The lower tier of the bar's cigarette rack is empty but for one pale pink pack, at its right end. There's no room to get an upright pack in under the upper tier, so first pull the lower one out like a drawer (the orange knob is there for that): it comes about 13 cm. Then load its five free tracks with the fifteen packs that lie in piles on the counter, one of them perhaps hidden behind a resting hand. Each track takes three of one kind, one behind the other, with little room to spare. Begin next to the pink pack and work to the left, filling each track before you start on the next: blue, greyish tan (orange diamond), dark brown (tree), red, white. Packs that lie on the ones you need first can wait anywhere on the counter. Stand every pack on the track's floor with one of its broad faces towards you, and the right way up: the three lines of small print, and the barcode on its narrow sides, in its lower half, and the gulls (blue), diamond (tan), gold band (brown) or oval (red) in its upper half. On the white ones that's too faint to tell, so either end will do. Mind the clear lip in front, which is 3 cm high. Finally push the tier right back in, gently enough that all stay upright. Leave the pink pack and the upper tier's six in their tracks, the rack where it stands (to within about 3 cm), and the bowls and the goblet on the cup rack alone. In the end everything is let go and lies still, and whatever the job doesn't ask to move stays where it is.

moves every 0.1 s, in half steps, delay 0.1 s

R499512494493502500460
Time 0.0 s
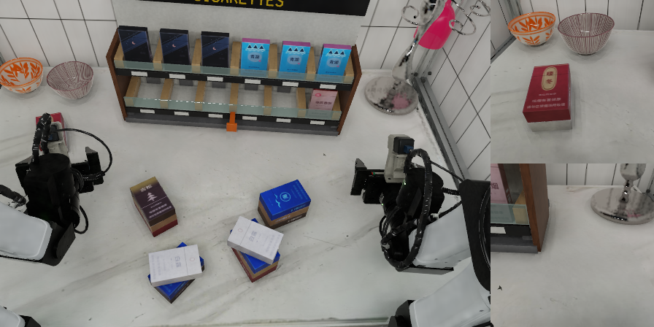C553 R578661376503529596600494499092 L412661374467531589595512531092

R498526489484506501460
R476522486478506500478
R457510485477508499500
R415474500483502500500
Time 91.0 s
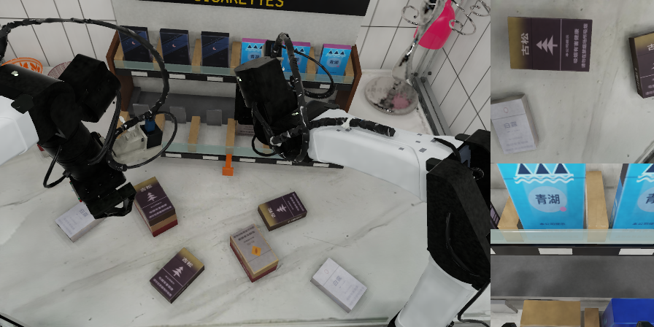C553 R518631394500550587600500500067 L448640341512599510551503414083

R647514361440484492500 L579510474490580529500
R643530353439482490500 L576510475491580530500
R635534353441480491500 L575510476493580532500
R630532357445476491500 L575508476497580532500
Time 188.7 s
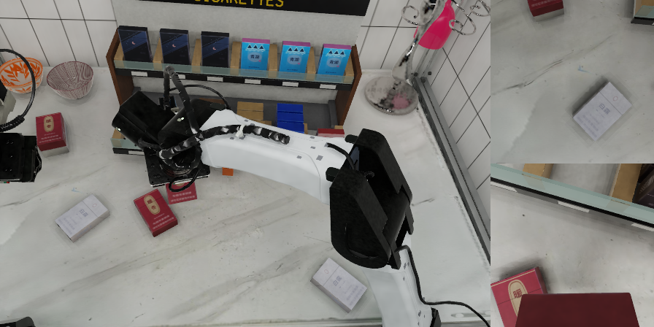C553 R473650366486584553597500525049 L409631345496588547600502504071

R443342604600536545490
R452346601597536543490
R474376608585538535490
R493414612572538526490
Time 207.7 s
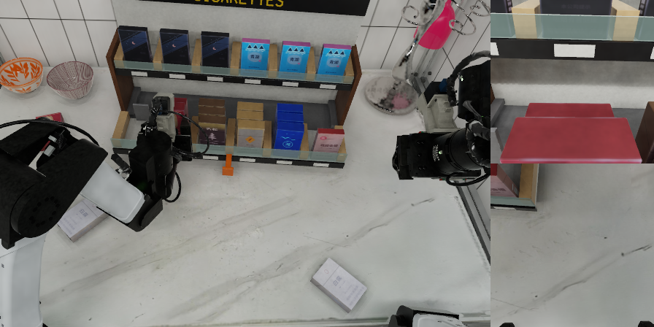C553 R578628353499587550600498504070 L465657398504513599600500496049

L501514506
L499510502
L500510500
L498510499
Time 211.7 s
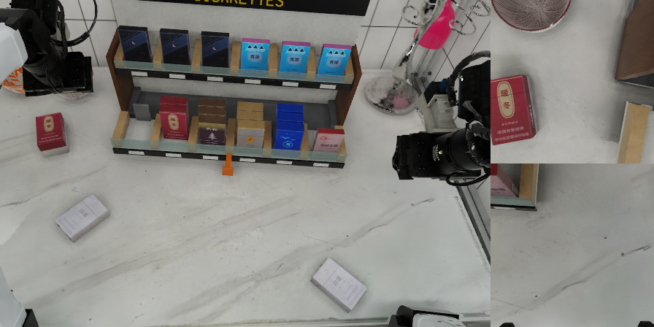C553 R578628353499587550600498504070 L413641399492590543599501515071

L408584482455476491500
L424586484464478489500
L455570477472486491500
L478552480480492494500
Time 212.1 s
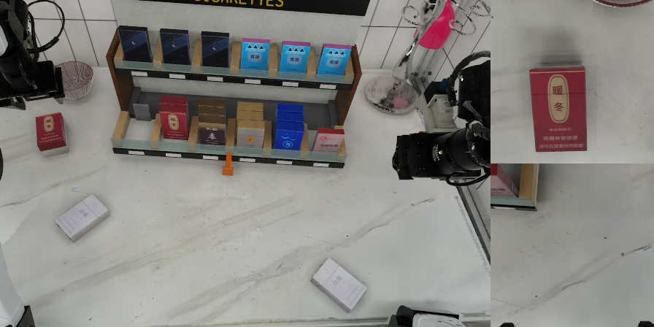C553 R578628353499587550600498504070 L396654399491597523596502528071

L497526483489496495500
L505508489495498497500
L507504490
L507504490
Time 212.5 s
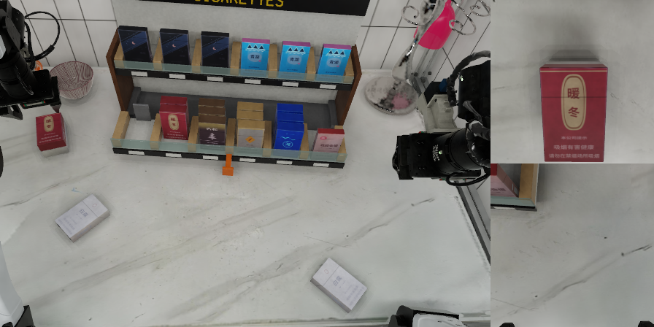C553 R578628353500587550600498504070 L394658399492598519595502530071

L505504489
L505504489
L505504489
L505502489
L504500491
L503498495
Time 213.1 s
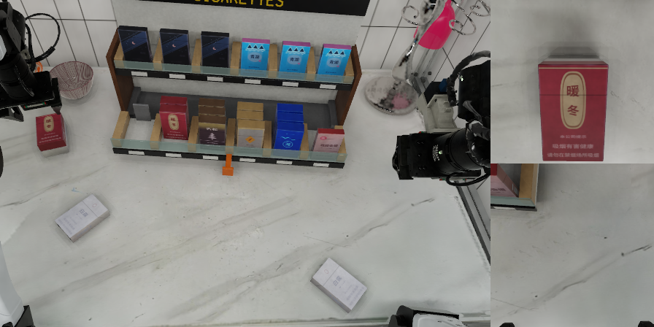C553 R578628353500587550600498504070 L394659398493598517595502531071

L502494497
L503494499
L503494499
L502494501
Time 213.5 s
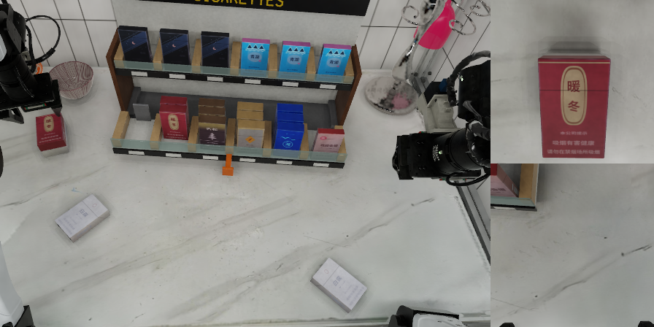C553 R578628353500587550600498504070 L394659397493598516595502531071

L501494503
L501494503
L501494503
L499494502
L499494502
L499494502
L501494503
L501494503
L499494502
L499494502
L499494502
L498498511504500501513
L496502519508500503513
L499526523509500501507
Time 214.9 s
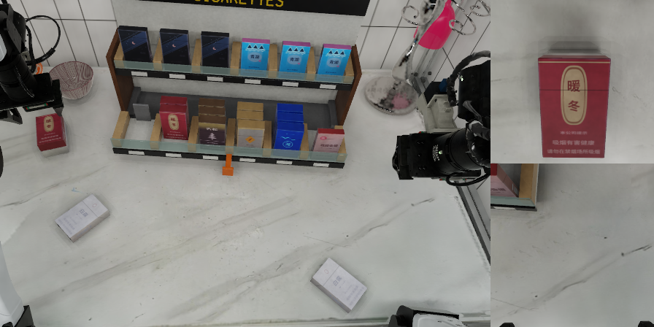C553 R578628353500587550600498504070 L394659397493598516595502531080

L498552528511500502500
L499578512502500501500
L501590498497500501500
L501574498496500499500
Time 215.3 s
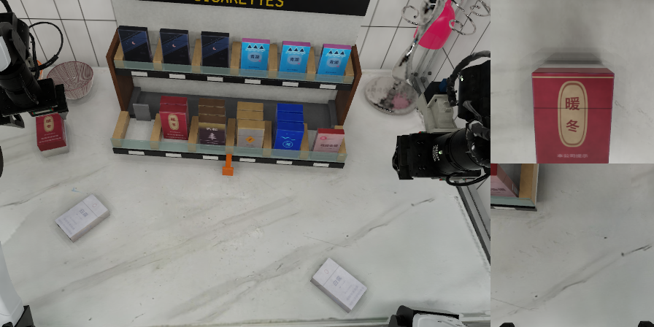C553 R578628353500587550600498504070 L394665398493598518595501531083

L504562498
L502544501
L503542499
L502536497
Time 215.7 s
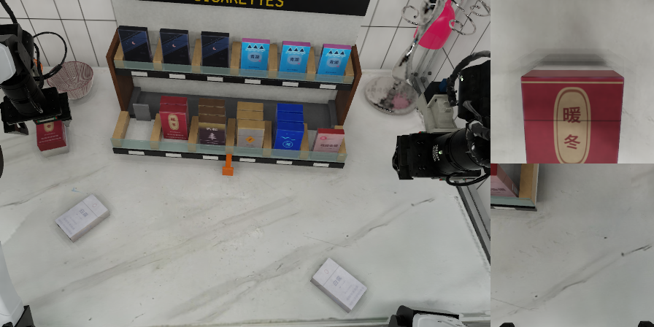C553 R578629353500587550600498504070 L394669398493598519595501531083

L502534497
L503536495494500498500
L502536494493500500500
L502532494493500500500
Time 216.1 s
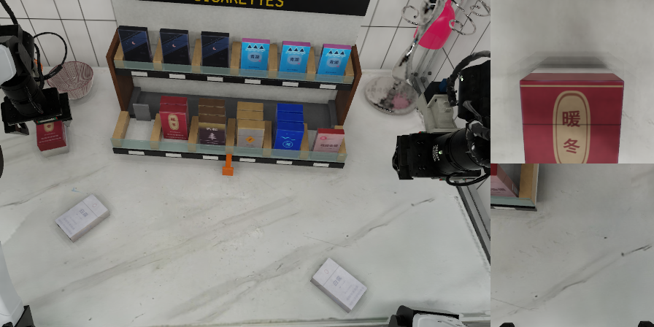C553 R578629353500587550600498504070 L394670399492598519595501531083

L502530494494500498500
L501524496
L501514496
hold
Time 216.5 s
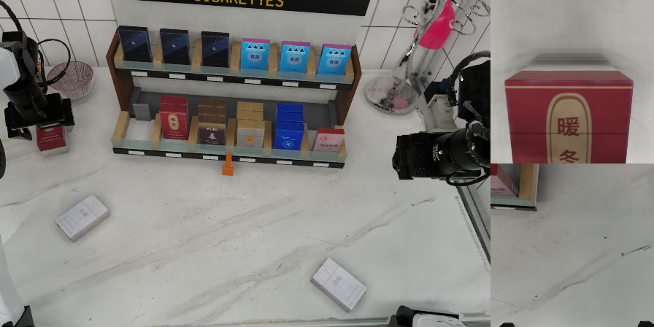C553 R578629353500587550600498504070 L395674398493598517595502531083

hold
hold
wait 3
L500498500500500500460
L500498500500500500460
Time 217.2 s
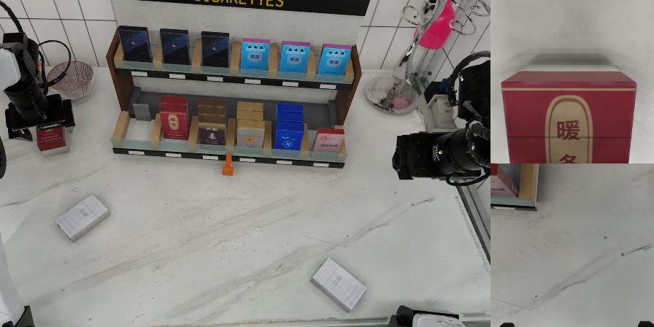C553 R578629353500587550600498504070 L395674398493598516595502531074

L500498500500500500476
L500498500500500500492
L500498500500500500492
L500498500500500500492
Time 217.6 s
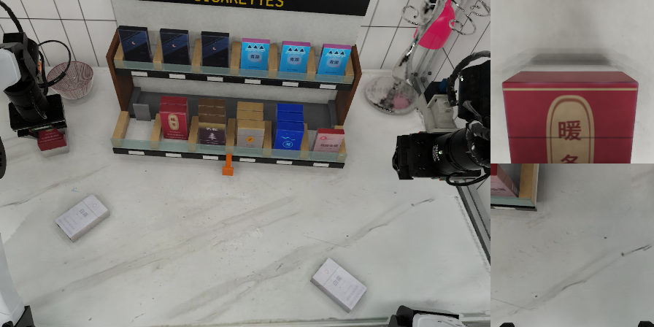C553 R578629353500587550600498504070 L395674398493598516595501531049

L499496497
L500494493497500501490
L499478497502498501490
L501462503508498503490
L501444488515500503490
L505428472521500505490
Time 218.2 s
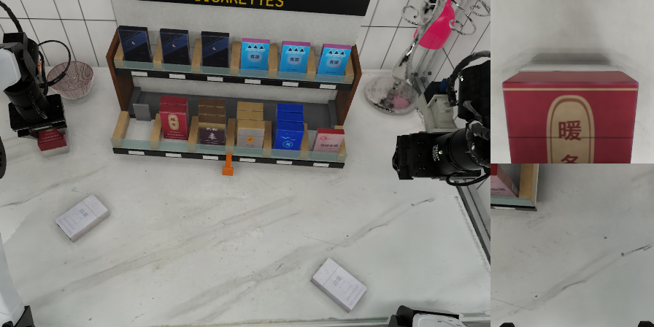C553 R578629353500587550600498504070 L395674397493598516595501531049

L509430426521502505490
L511436403523506506490
L508466394518506505490
L500492401514508505490
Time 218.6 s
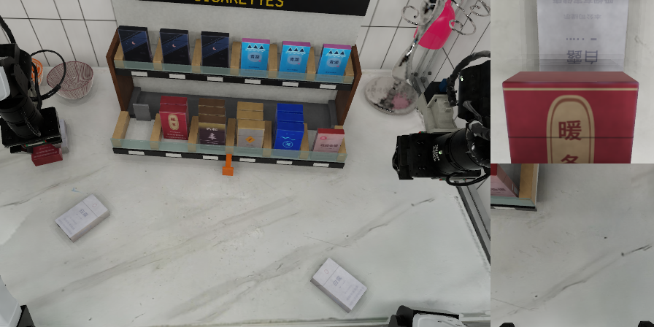C553 R578629353500587550600498504070 L398669381493598518595501531049

L492522427509506504490
L488542443506506502490
L492542470506506502490
L495534487504504501490
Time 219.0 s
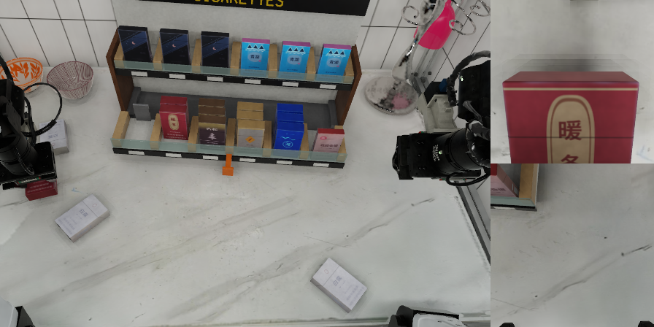C553 R578629353500587550600498504070 L398676364493599516595502530049

L495514504508504503490
L495506507506504502490
L497504505
L496502502
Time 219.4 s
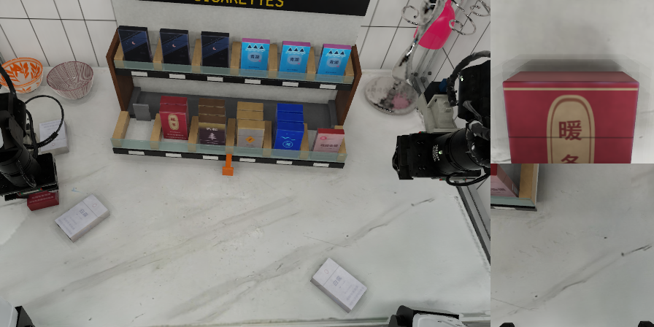C553 R578629353500587550600498504070 L398679362493598516596502529049

L496500502
hold
hold
hold
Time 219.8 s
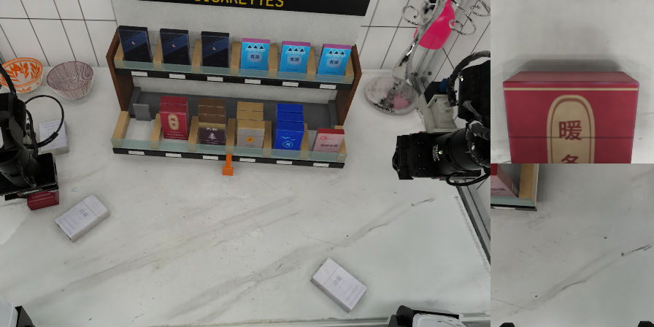C553 R578629353500587550600498504070 L398679363493598517596502529049

hold
hold
hold
hold
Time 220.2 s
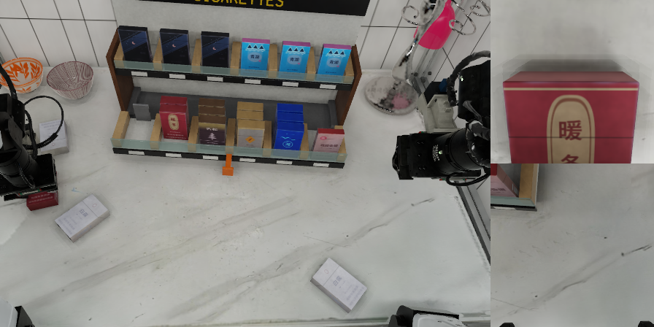C553 R578629353500587550600498504070 L398680363493598517596502528049

hold
L500500500500500500535
L500500500500500500535
L500500500500500500523
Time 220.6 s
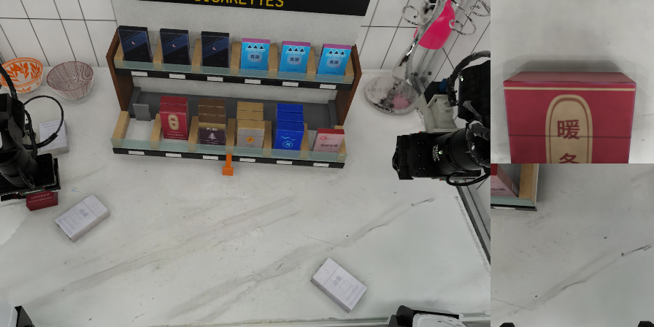C553 R578629353500587550600498504070 L398680363493598517596502528071

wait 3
L503500492496500499500
L506498485494500498500
L508492474482500495500
L509486465470500491500
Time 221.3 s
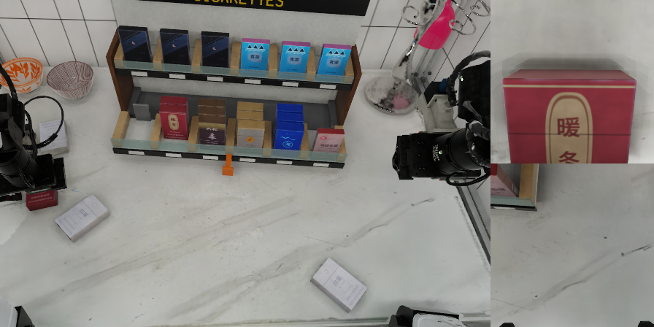C553 R578629353500587550600498504070 L398680362493598516596502528083

L507478476456498487500
L502478489445498484500
L499486504439498482500
L501492503436500480500
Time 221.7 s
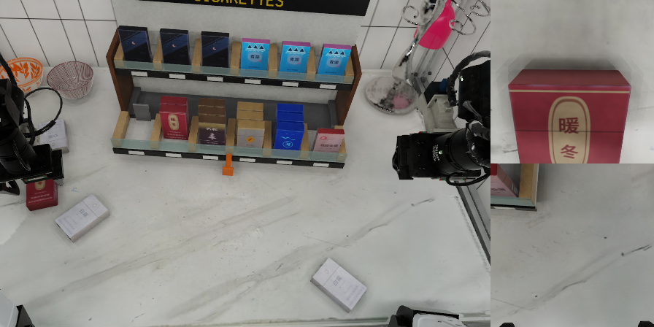C553 R578629353500587550600498504070 L397676365498600501596502528083

L498504506448500484500
L498512511460500487500
L502514494470500491500
L504514488478500492500
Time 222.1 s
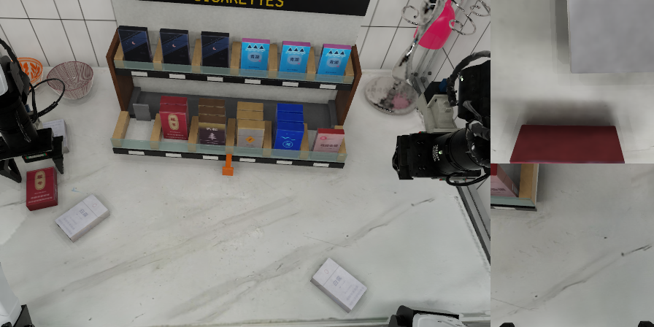C553 R578629353500587550600498504070 L395677373504598482596501528083

L506506477483500496500
L505500482488500496500
L505500486489500498500
L504500488491500499500
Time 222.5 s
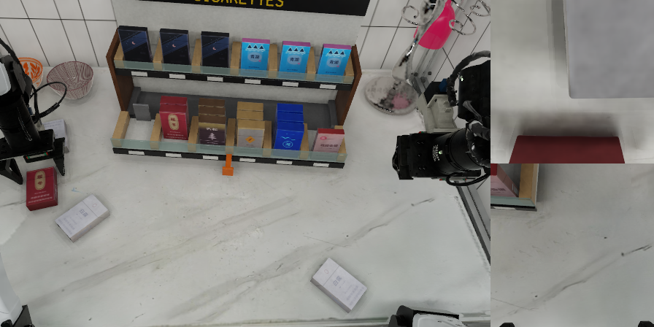C553 R578629353500587550600498504070 L395678372505597478596501528083

L502500489492500497500
L502500489492500497500
L503500492492500497500
L503502492494500498500
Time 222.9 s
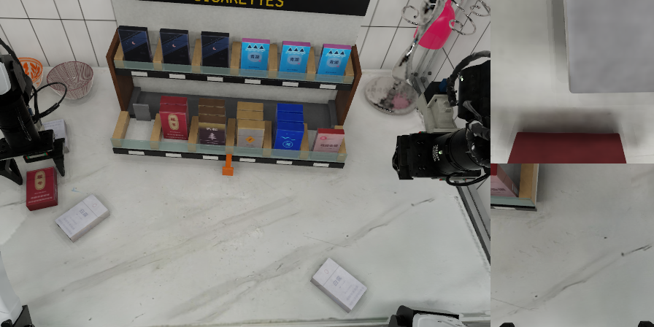C553 R578629353500587550600498504070 L395678371505597476596501527083

L502500494
L501500496
hold
hold
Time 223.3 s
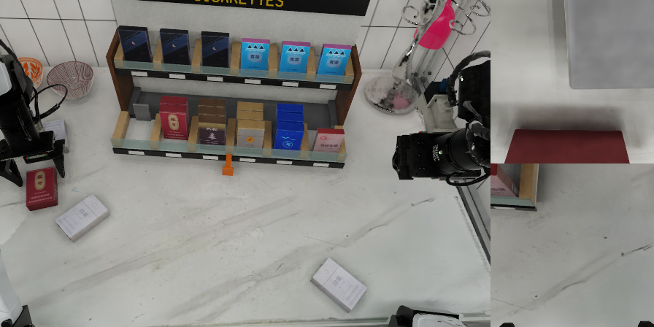C553 R578629353500587550600498504070 L396678371506596474596501527083

hold
hold
L500500500500498500460
L500500500500498500460
L500500500500500500476
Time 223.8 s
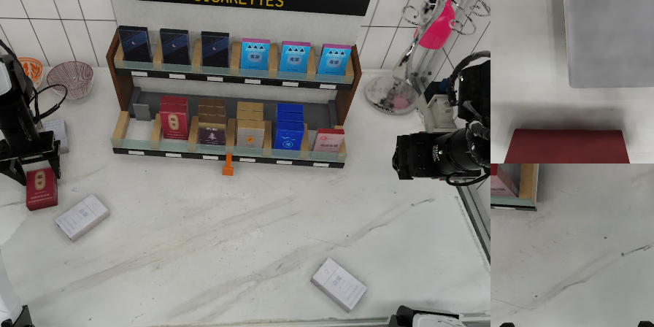C553 R578629353500587550600498504070 L396678370506596474596501527057

L500500500502500501492
L500500500502500501492
L500500500500500500492
L501496498
L502492494497498501490
L504478505506498502490
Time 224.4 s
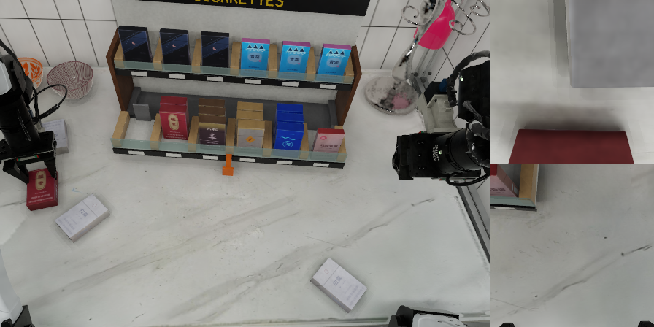C553 R578629353500587550600498504070 L396678370506596474596501527049

L507464517514498505490
L520436538534496511490
L532408559554494517490
L559378570576496523490
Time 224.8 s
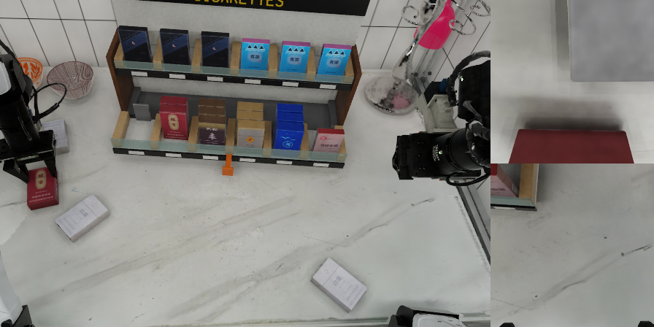C553 R578629353500587550600498504070 L396677371505597478596502529049

L576364579589498525490
L589364579597498525490
L591370582599498525490
L592374581602498522490
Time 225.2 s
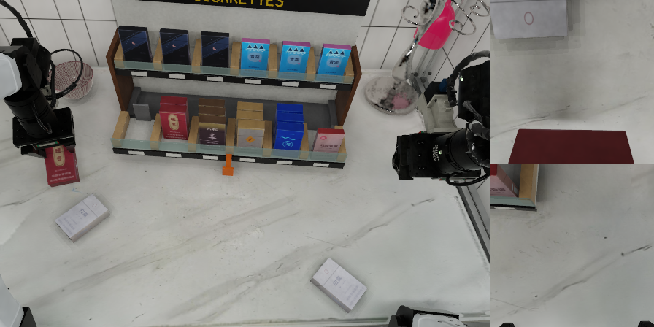C553 R578629353500587550600498504070 L411660376496599514597500526049

L594368582607500518490
L596358576612500514490
L599346571615500509490
L601336558620502502490
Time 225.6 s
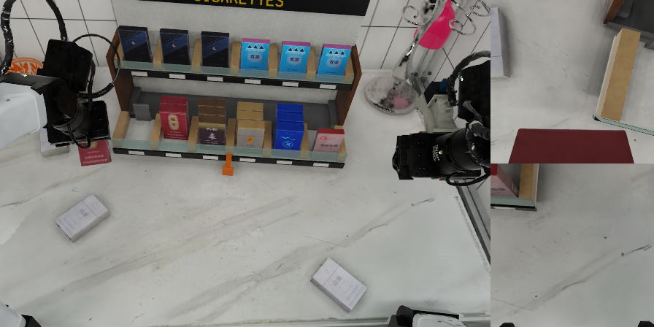C553 R578629353500587550600498504070 L429650381491584553598499518049

L602328546623502498490
L597322528626502490490
L595312517628502484490
L588334510617506481490
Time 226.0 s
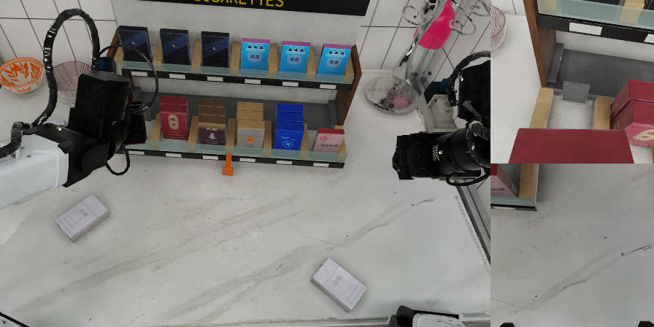C553 R578629353500587550600498504070 L447640384497552585600495507049

L584354502607508479490
L566416509579506484490
L556476517555506491490
L529510525528500498490
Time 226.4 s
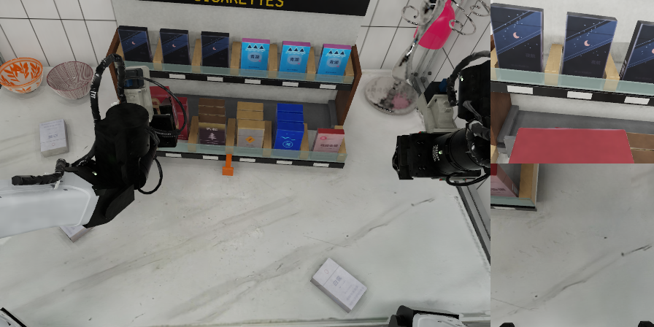C553 R578629353500587550600498504070 L462635386506518598599491495049

L511520527514498500490
L499502519510496500490
L497492515510496500490
L498474513512496496490
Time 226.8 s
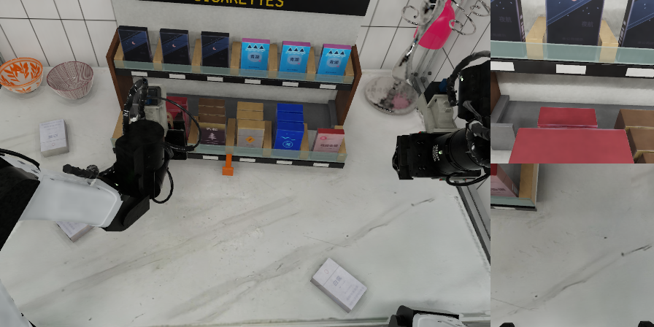C553 R578629353500587550600498504070 L464646388507520598600496494049

L499464512513496495490
L500456510516498494490
L500454510517498493490
L500454510517498493490
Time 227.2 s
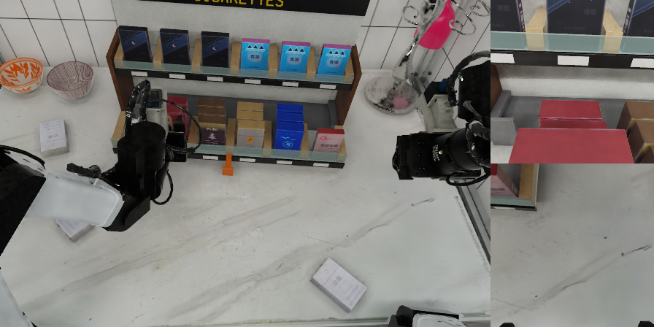C553 R578629353500587550600498504070 L464648389506522597600498494049

L502454508516498491490
L502458508515498493490
L501464506512498494490
L501476503508498496490
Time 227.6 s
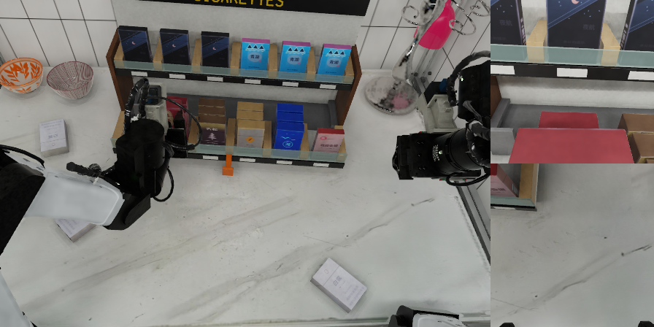C553 R578629353500587550600498504070 L464644390506518598600496494049

L497486501505498496490
L498492499
L498496499
hold
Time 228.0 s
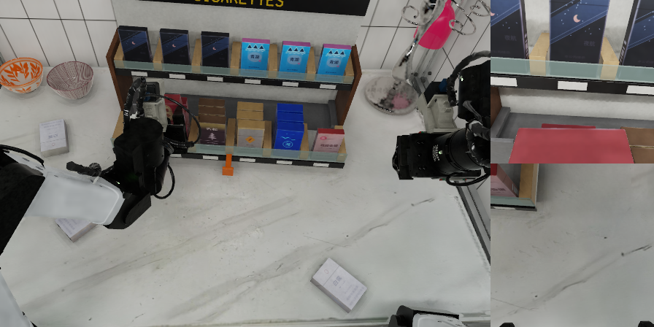C553 R578629353500587550600498504070 L464642390506515599600495495049

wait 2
L501502498
L501504498
L503518499496500502490
L502530501494500505490
L503544502490500508490
L503560502487500508490
L503572502483500510490
L504574501483500510490
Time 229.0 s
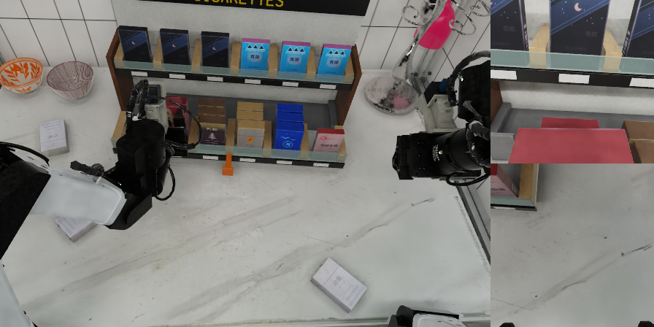C553 R578629353500587550600498504070 L464646390505517598600496496049

L505568503483500510490
L507566505483500510490
L507554505484502509490
L507542505488502506490
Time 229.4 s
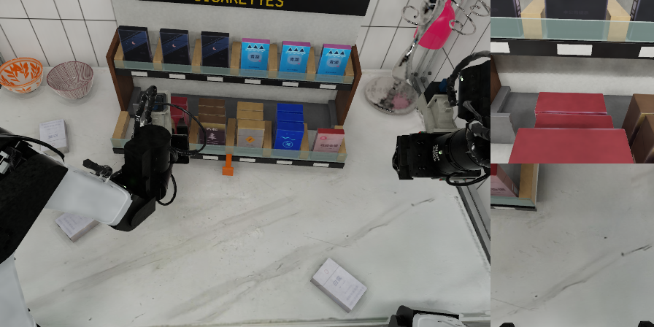C553 R578629353500587550600498504070 L464652391504522597600500496049

L505534503489502505490
L503530502492502504490
L504530501492502504490
L503530499492502504490
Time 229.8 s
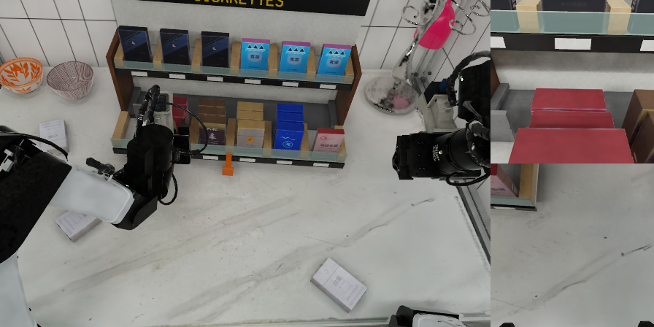C553 R578629353500587550600498504070 L465653391504523597600500496049

L503530499492502504490
L503526499493500503490
L503516499
L503506499
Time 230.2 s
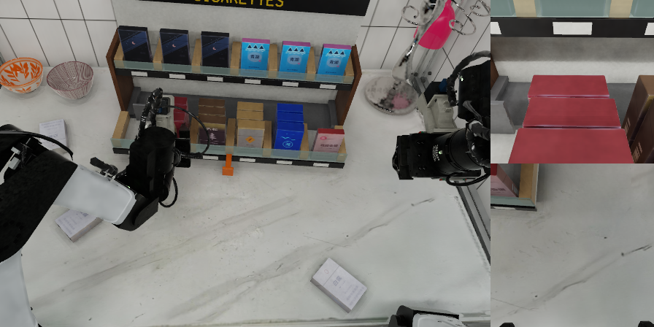C553 R579629353500587550600498504070 L465657391503526596600502496049

hold
hold
hold
L502498501500500500530
